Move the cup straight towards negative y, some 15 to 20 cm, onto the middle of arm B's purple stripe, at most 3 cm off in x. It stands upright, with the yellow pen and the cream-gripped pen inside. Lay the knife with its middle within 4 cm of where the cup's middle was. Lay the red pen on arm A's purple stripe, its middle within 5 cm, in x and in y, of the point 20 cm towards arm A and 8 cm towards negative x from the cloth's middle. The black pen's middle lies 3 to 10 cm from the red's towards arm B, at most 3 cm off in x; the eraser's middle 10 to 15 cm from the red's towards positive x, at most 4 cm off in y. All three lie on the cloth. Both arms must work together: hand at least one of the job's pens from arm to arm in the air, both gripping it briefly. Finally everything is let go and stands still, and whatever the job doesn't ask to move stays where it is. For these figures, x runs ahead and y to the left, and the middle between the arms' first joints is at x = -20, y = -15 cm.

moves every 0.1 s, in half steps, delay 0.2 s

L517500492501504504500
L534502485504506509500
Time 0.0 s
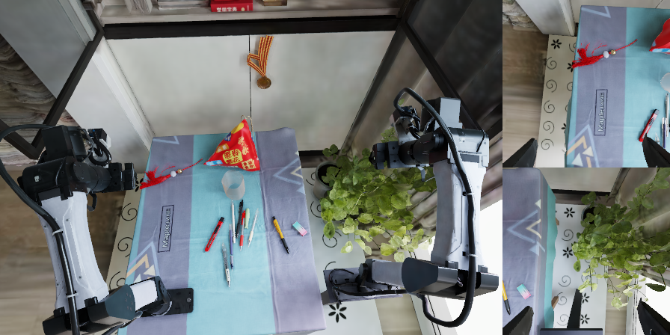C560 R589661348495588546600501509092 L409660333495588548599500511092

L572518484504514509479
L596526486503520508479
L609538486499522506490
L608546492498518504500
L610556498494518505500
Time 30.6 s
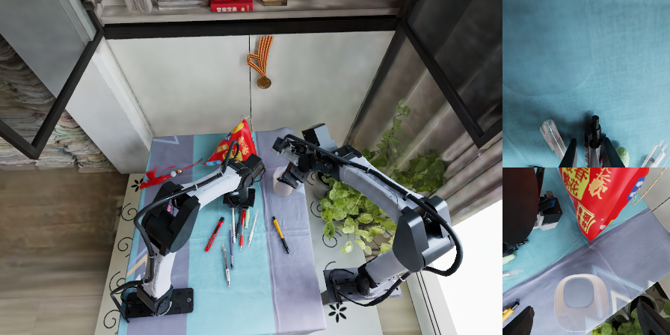C560 R524695361449579534546492589091 L486734342500600499599500488021

R494478512
R494496512
R494508509
R494510509
R496510511
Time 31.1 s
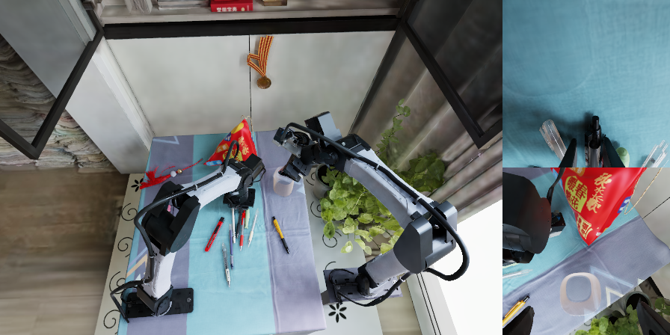C560 R524687362448578535546491588091 L486734342499600499599500488021

R494508509
R496508508
R496502505
hold
hold
hold
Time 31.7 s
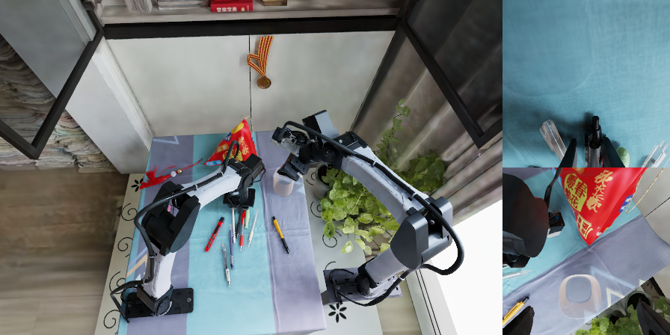C560 R523688363449579533546492589091 L486734342499600499599500488021

hold
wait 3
L501498502500500500479
L501498502500500500479
L501498502500500500491
L501498502500500500491
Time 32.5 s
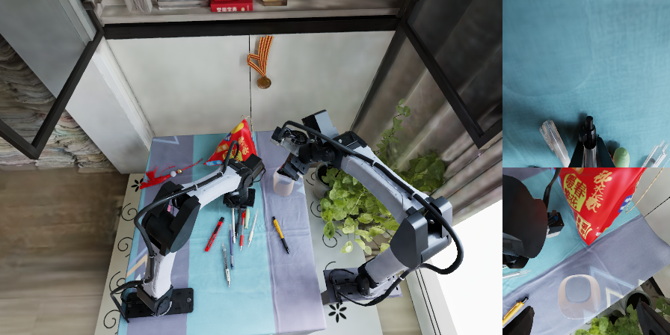C560 R523688363449580533546492589091 L486735342499600499599500488010

L501498502500500500491
L506470508508500494491
L510442513514500489491
L512404516513500490491
L514368519513500490491
R500496493501514502500 L479390508510494493491
R498490484502526503500 L438432494505488496491
R494516455494544502460 L400460472502484499491
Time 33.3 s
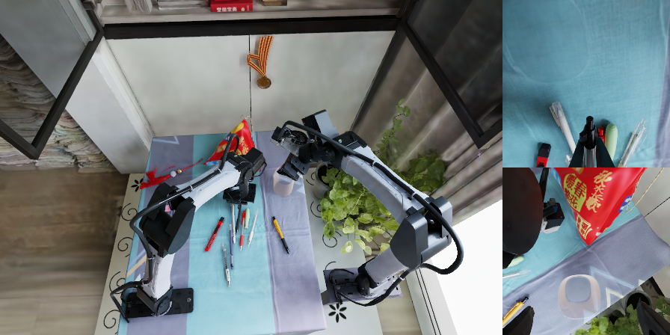C560 R523688363450580534546492588091 L487723344502600502599499488009

R495542429483556500460 L377472462502482499491
R500566410470566497460 L371478451505484496491
R506578408466574495474 L375484449508488497491
R510592410466580491486 L370494442504490499491
R510602413464582489500 L369502441503490500491
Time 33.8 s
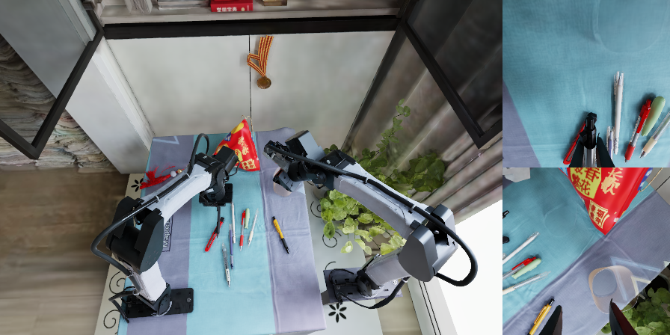C560 R516697348461585535566499575028 L464718336501600502600499502009

R509596421470580490500 L375506446504492499491
R508596427471578491500 L385510449506494501491
R515594449481562494500 L413538457501500502491
R517590472488550497500 L441568464494506502491
R516576485493528498500 L466568471492508503491
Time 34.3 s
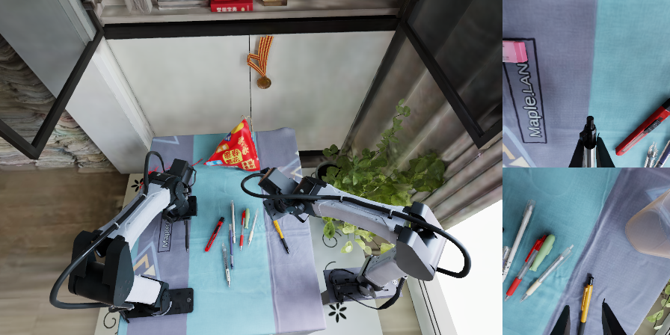C560 R513714330480594528590506544026 L439721326501600503599499514009

R514564485493512498500 L475556473494506502491
R513542488496504498500 L490542480496508501491
R513528490 L501536484497510500491
R513522490 L504526485496510501491
R513520490 L500514483497508502491
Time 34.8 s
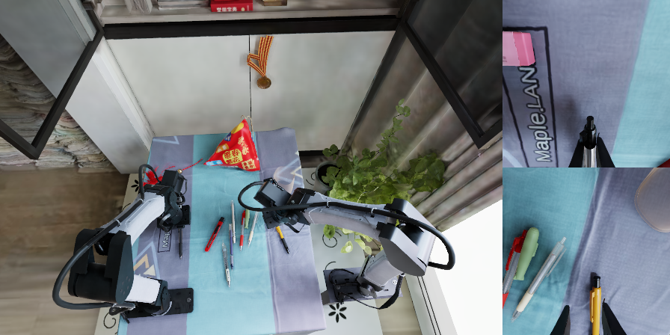C560 R513722329482594528593508535026 L436732324501600501599499511009

R513520490 L499508486
R510514493 L499506486
R505506496 L500506487
R502504499 L499506488
L498502491
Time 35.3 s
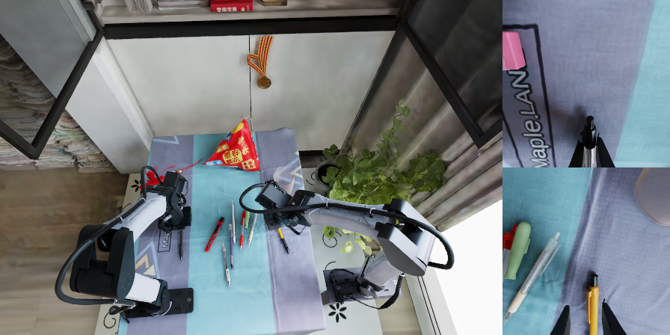C560 R515725328483595527594507534026 L436734323500600500599500510009

L499500496
hold
L498496501
L498496501
L498496501
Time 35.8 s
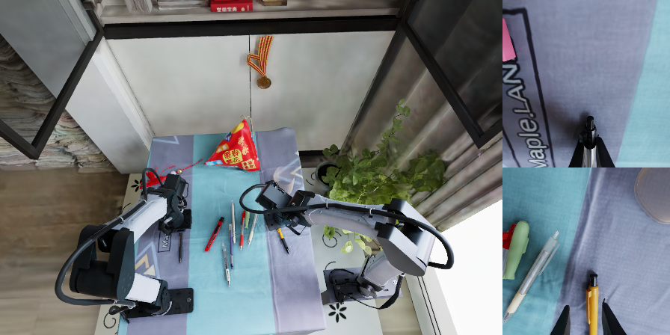C560 R515725328483595527594507534026 L436734322500600499600500508009

hold
hold
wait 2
R509522496495500494500
R517546490489500486500
R517550490490500483500
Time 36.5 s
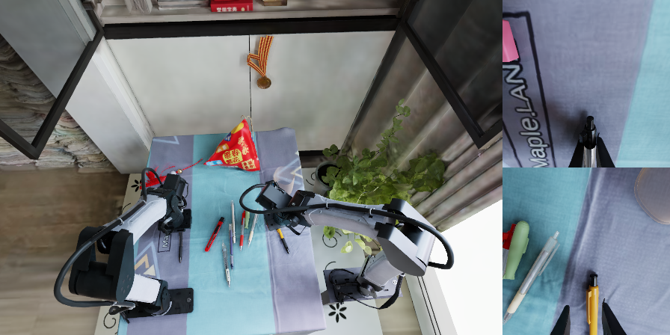C560 R515725328483595526594507534026 L436734322500600500600500508009

R514540492492500486500
R509522496495500494500
R508514497496500495500
R506508498
R503504500
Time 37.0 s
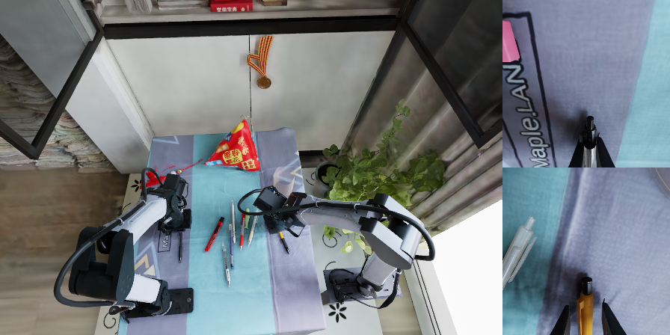C560 R517733326491597521594501534026 L436734322500600500600500508009

hold
hold
R503500500499500498474 L500500500499498498521
R503500500499500498474 L500500500499498498521
R503500500500500500490 L500500500500498500515
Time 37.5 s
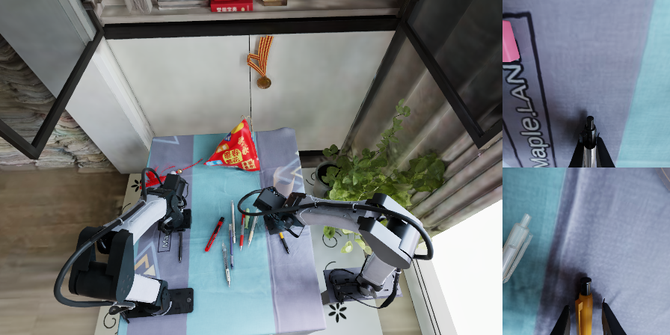C560 R518733326492597521594501534010 L436734322500600500600500508014

R501500502502500499490
R503500500500500497490
hold
R494472505506500508490
R486446511510500517490
R483410510509500516490 L501478502508500497500
R483380510507500510490 L502454503516502495500
R482376526518502511490 L505414514516502495500
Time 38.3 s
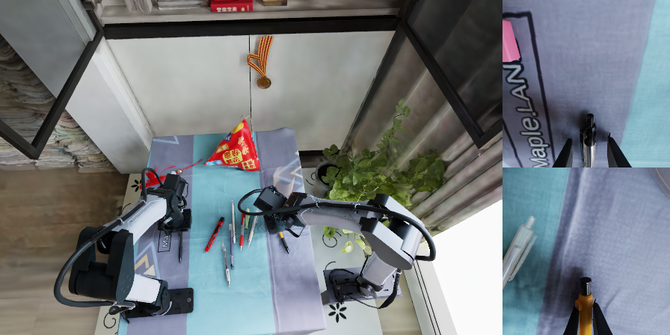C560 R518730326490597522594502534010 L436733322500600501600500508029

R481382542533502518490 L507388522509502498500
R499380546549504519490 L528400531509500496500
R510372547557504520490 L547424533512500493500
R515368556567504523490 L583458508504502495494
R519376563571504522490 L612474499498504494494
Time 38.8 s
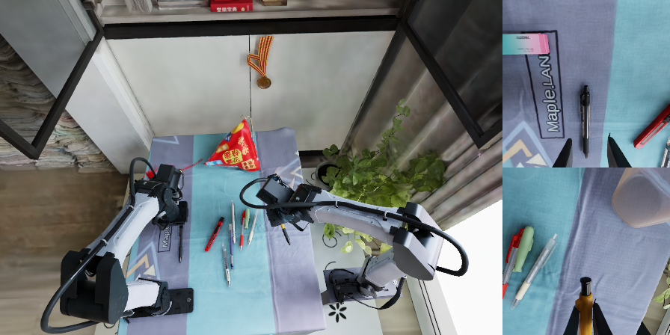C560 R517710330484592537594503533010 L438716324501600507600498507029

R529392563572504516490 L639486506501504492500
R534398562571506512490 L650496514504502489500
R541396562573508511490 L653498508504500489500
R544394562573510511490 L655498507506500488500
R540434567564506505490 L650498504503500488500
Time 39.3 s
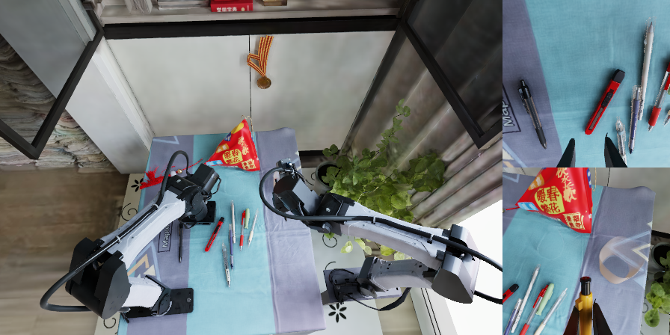C560 R517688343467559574594509534010 L465713323505600508600495497024

R531476572554502499490 L645500504503500488500
R529508573551502495490 L599534496499498496500
R526518575551500495490 L556568488494496502500
R521524559538500491490 L519572488494498505500
R515524544529498489490 L502568489494504505500
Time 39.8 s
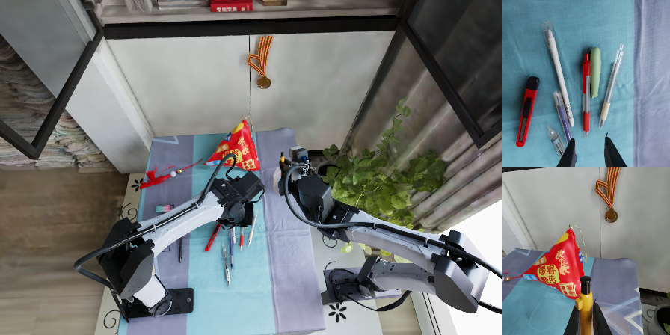C560 R521677359466514593594509533010 L490717322511599510599490493024

R507512522517496490490 L500544493495504504500
R506504511508496491490 L501528494495504504500
R504496502504496495490 L502520496497504502500
R504492502 L502518496497504502500
R506492501 L502518496497504502500
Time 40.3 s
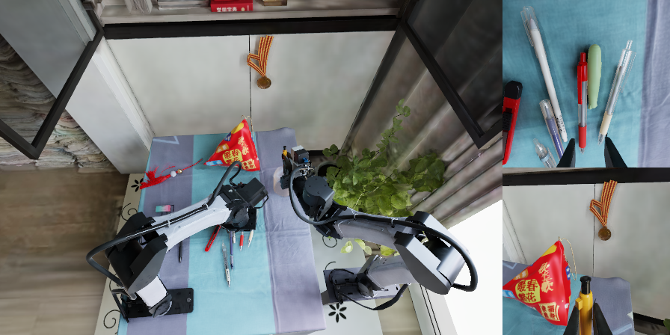C560 R522682365466506594594501534010 L489723321509599508599491494024

R506492501 L502518496497504502500
R506490501 L502514496497504502500
R504492499 L502508496
R504492499 L503504498
R502492499
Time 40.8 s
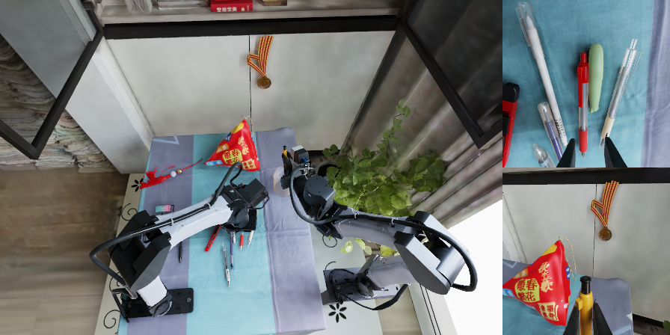C560 R523682365466506594594500535010 L489725321508599507599493493024

R502490499
R502492499
R502494499
hold
hold
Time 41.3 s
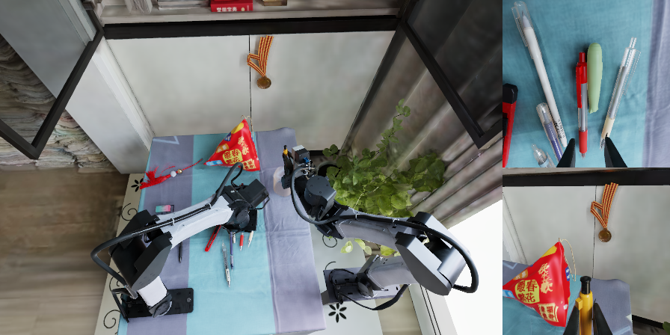C560 R523681365465505594594500535010 L490725321508599507599493492024

hold
R501518502 L496522498495500506500
R502536503503502500490 L492544493490500513500
R501574504 L490548493490500513500
R498612504491502492490 L494536495492500509500
R500626503489502488490 L496518498496500505500
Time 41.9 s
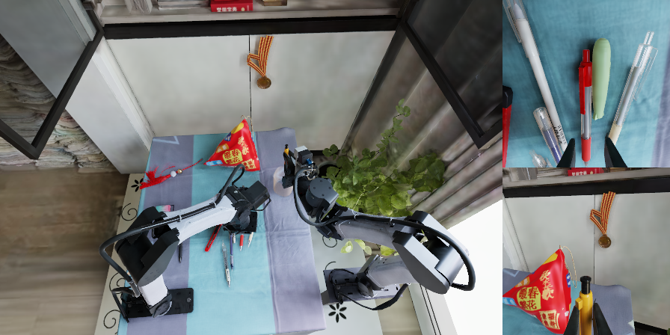C560 R523681365465498594594503535010 L488732319502600502600498492024

R500618503491502492490 L497512500
R500602503491500492490 L498504501
R498588501491500492490
R500556500495500494490
R501538502495502494490
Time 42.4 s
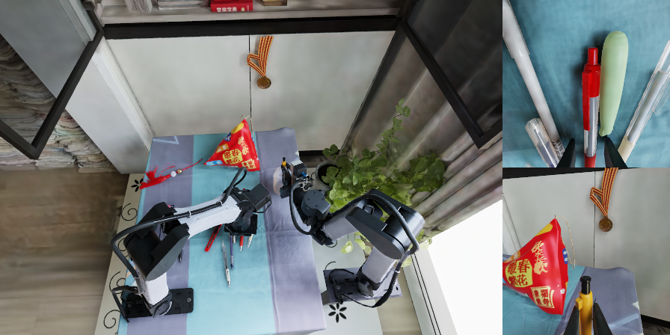C560 R523700365466501594594502534010 L488734319500600500600500492024

R501526502495502494490
R501520502495502496490
R498522501495500496490
R498520501495500496490
R498518501
R500512500
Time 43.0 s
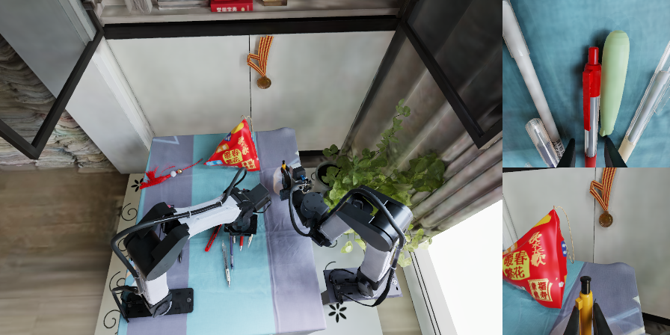C560 R523703365466502594594501534010 L488734319500600500600500492024

R500508500
R500506500
R500506500
R500504500
R500504500
R500504500
R500504500
R500504500
R500504500
R500504500
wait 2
L500500500498500501476
L500500500498500501476
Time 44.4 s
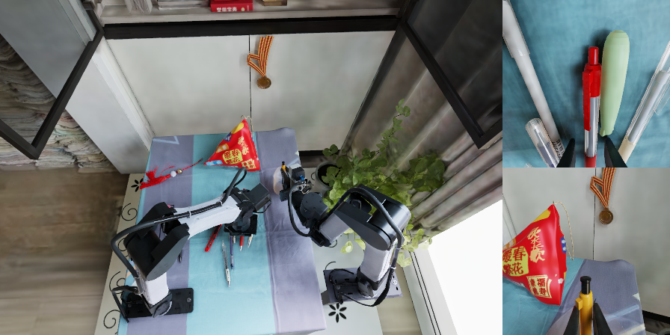C560 R523704365466503594594501534010 L488734319500600500600500492024

L500500500500500500491
L501500502500500500491
L500500500498500501491
L502474503504500495491
L508448507510500487491
L515408514512500486491
L524374522512500486491
L491402522508494491491
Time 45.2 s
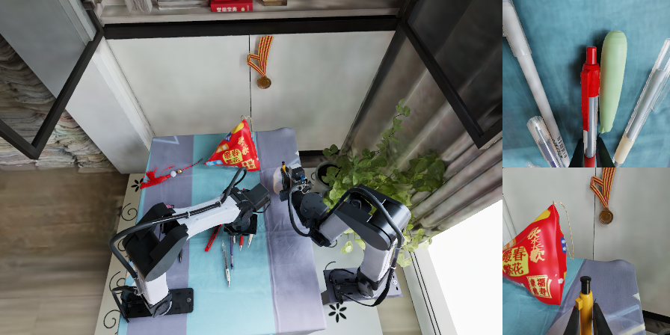C560 R523704365466503594594501534010 L487730318501600501600499492010

L451442511505490496491
L398466491500488500491
L371474481500488500491
L363478477502490499491
L365486479503494498491
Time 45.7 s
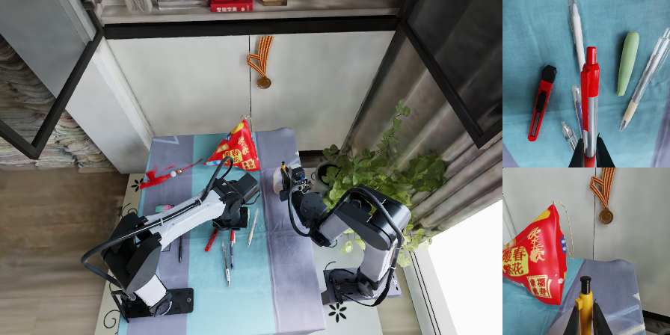C560 R523704365466503594594501534010 L475719318501600500600499499010

L362498475502496499491
L363502473501498502491
L363502470501500502491
L366502470501500502491
L371506481506502501491
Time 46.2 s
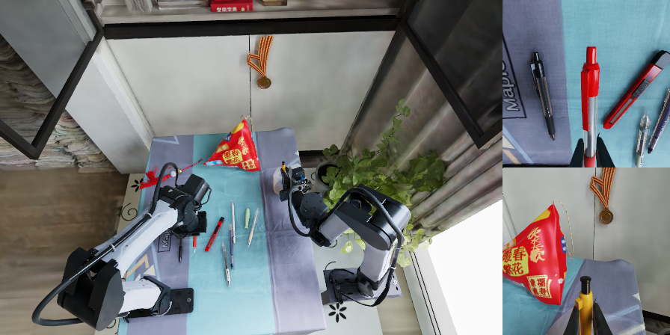C560 R523704365466503594594501534010 L445719313501600500600499510010

L377510492511506502491
L408536491504510502491
L437562489498514501491
L466562488494514502491
L478552487494510502491
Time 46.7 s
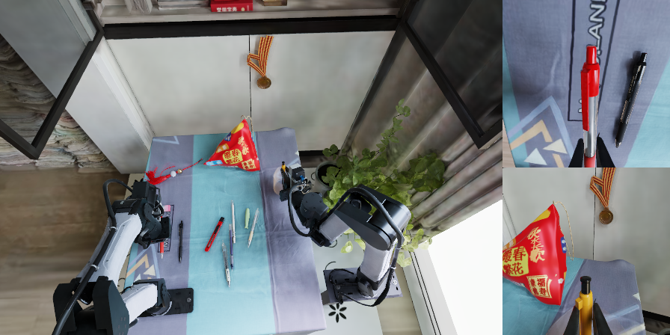C560 R523704365466503594594501534010 L422725311500600502599499515010

L486536495500508503491
L492532496
L494520495
L495510496
L493502500
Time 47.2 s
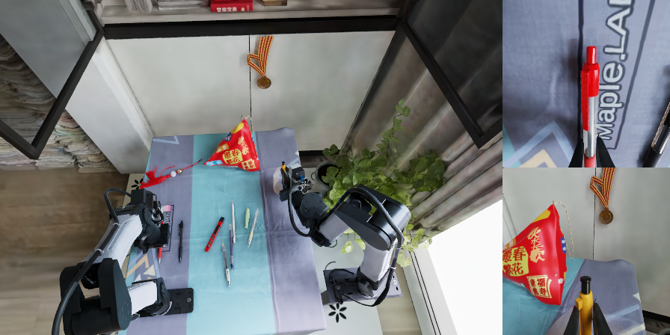C560 R523704365466503594594501534010 L420733309501600499600499509010

L493502500
L493502500501498502521
L493502500501496502521
L494502499501498502515
hold
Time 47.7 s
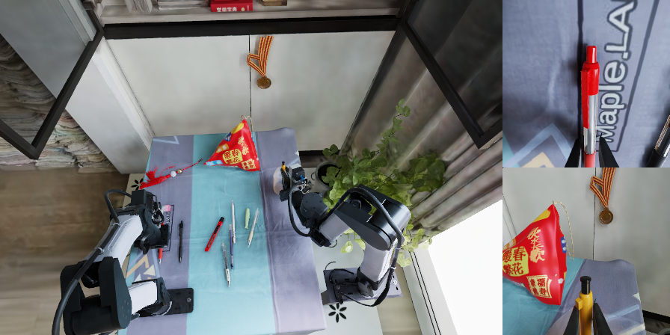C560 R523704365466503594594501534010 L420734309501600499600499510028

hold
hold
L497476502511500502500
L498456504521500505500
R500488500500500500520 L497414512518500504500
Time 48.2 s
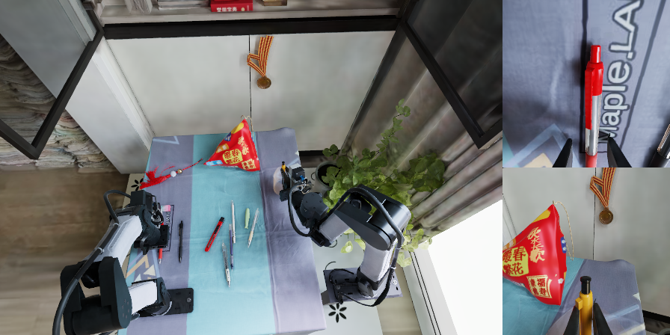C560 R523704365466503594594501534010 L420734309500600500599499510029

R502476499503500500520 L498386517507500502500
R502476499503500500515 L521396535508504501500
R500472500505500504500 L544418539514506499500
R504464472505500504500 L587450520505508496496
R510456443505500504500 L612462517498508494500
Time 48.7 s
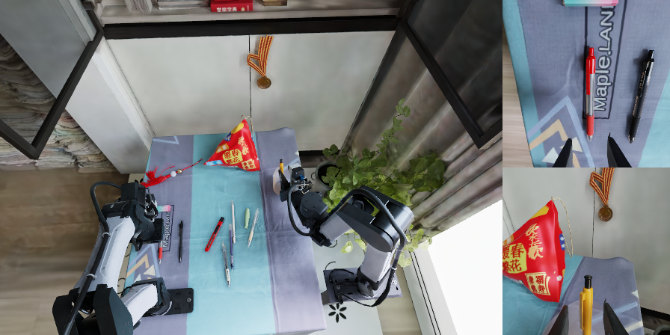C560 R524705365466506594594500534029 L422717311499600507600500506029

R522452416506502505500 L635472527502506493500
R525440407510502510500 L646482536507502490500
R523434441505494514500 L651486530507500490500
R519428478499486516500 L653486528507500490500
R497406490491468524500 L653488521504500489500
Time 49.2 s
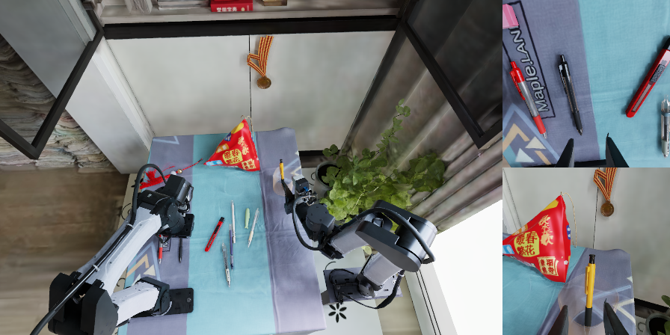C560 R528703351464511593593496536029 L449714315503600506599498490026

R478386484484450529500 L652488520503502490500
R443360477484438539516 L650488518503504490500
R417350472483430545516 L653488518503506490500
R403372467480426540508 L652488517503506490500
R401388467475426536500 L650488518504508489500
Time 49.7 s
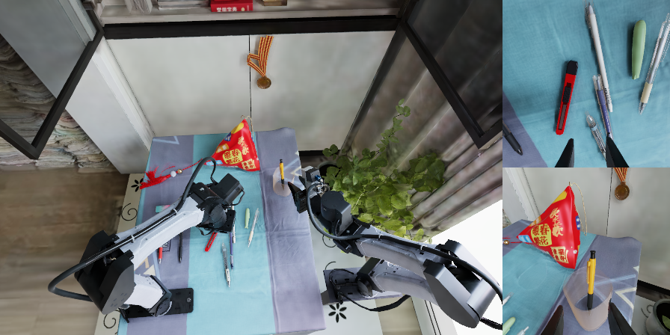C560 R528694350445528579583512554044 L479715318507600507598495481026

R415398469481434532500 L602522504501504494500
R432410468487444527500 L556556491496502501500
R456424471498462521500 L519562486494502505500
R472434479506476518500 L506556485494504505500
R485442486509488516500 L504534485497504502500
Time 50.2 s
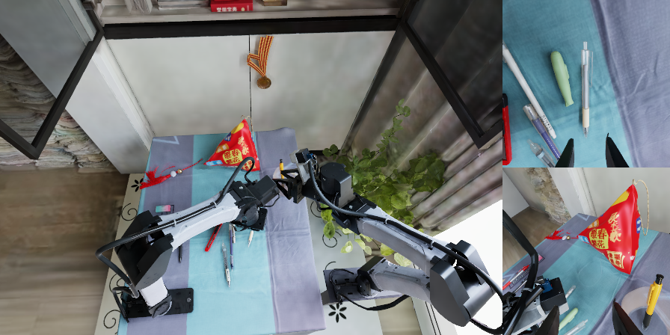C560 R514685347419532549558535573045 L497721321509599508597493476026

R491446494511494512500 L506516485
R493446500513496510500 L508508487
R493448500513496510500 L509504488
R494452499512496509500 L507504490
R499464498510498507500 L507504490
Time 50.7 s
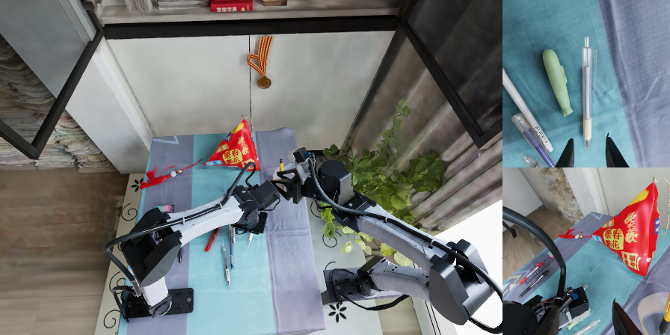C560 R513683345416530545554537576045 L497725320509599507597493475026

R500474500506500505500 L506504491
R501486502 L504504495
R501494502 L502504496
hold
hold
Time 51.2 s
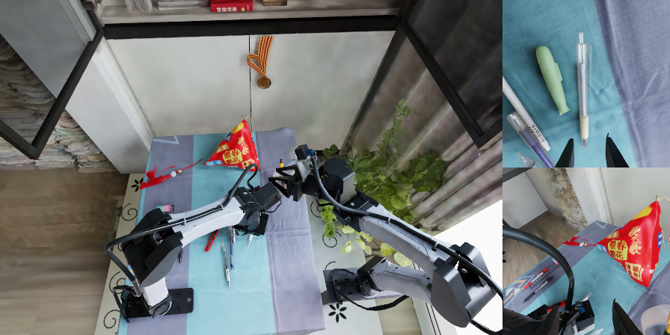C560 R512679345415526545552536578045 L497725319508599506596494474026

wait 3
L496522498495500506500
L492544496491500512500
L492548496491500512500
L493536498494500509500
L496518498496500505500
L496512498
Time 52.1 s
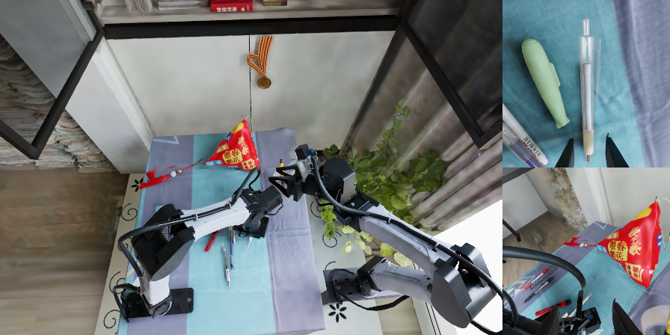C560 R512678345415525545552536578045 L496733318502600502597499474026

L497506500
hold
hold
hold
L497502500498500501474
L500500500498500501474
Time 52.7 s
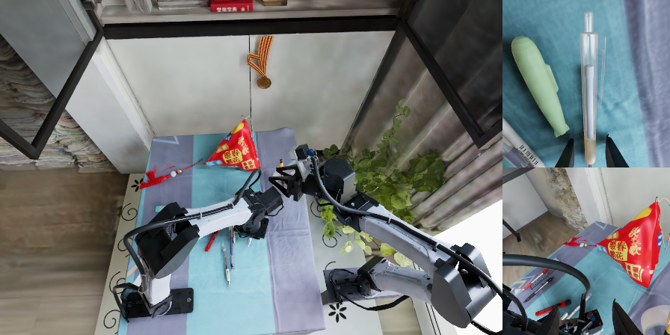C560 R512678345415525545552536578045 L496734318501600501597500474026

L498500501498500501492
L498500501500500500492
L500500500500500500492
L506472505505500494492
L513446510511500484492
L515406514510500487492
L516410511509500488492
L522430516510500487492
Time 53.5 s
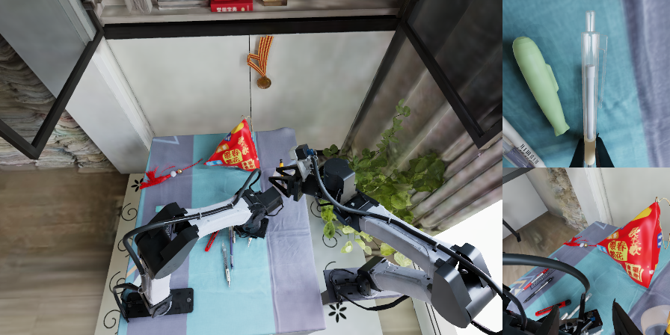C560 R512678345415525545552536578045 L496731318501600501597499474009

L518456514509500488492
L512464509507500490492
L512464509507500490492
L512464509507500490492
L510470507507500492492
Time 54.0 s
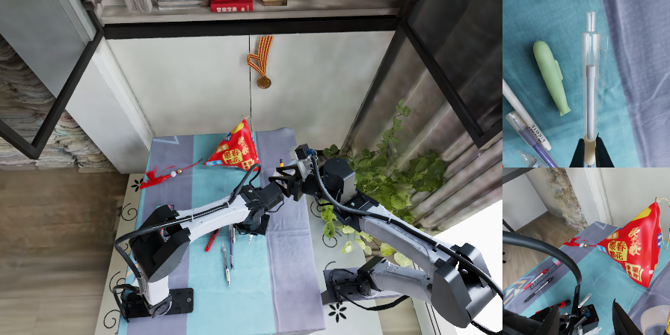C560 R512678345415525545552536578045 L497726319503600503597497474009

L508478507504500495492
L502490503
hold
hold
hold
